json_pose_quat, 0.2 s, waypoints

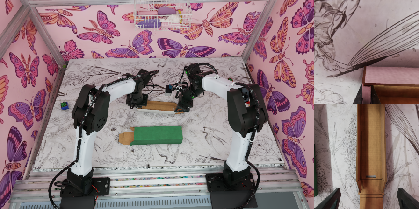R 367 -108 72, 7 50 -86, 99 -14 0, 79. L 394 90 19, 15 1 -99, -13 -99 -3, 8. Camera -156 9 877, 54 -2 -84, -4 -100 0
{"right": {"position": [0.367, -0.108, 0.072], "rotation": [0.173, -0.727, -0.634, -0.198], "gripper": 0.079}, "left": {"position": [0.394, 0.090, 0.019], "rotation": [0.008, -0.995, 0.067, -0.074], "gripper": 0.008}}

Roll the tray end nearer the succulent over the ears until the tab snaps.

{"right": {"position": [0.368, -0.116, 0.057], "rotation": [0.169, -0.727, -0.636, -0.195], "gripper": 0.075}, "left": {"position": [0.394, 0.089, 0.020], "rotation": [0.003, -0.995, 0.071, -0.075], "gripper": 0.003}}
